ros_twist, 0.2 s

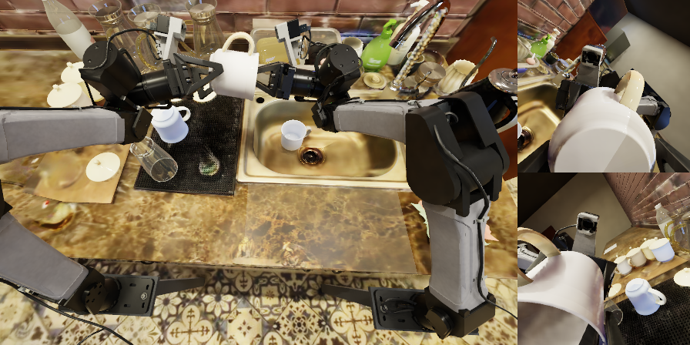R 454 43 397, 0 99 16, 83 9 -55, 7. L 418 101 431, 24 -97 8, -66 -10 75, 91. Camera 56 0 734, 43 3 -90, 4 -100 -2

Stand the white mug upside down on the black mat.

right_twist: {linear: {x: 0.002, y: 0.000, z: -0.001}, angular: {x: 0.00, y: 0.02, z: -0.01}}
right_gripper: {position: 0.000}
left_twist: {linear: {x: 0.003, y: -0.028, z: 0.003}, angular: {x: 0.00, y: 0.00, z: 0.00}}
left_gripper: {position: 0.092}
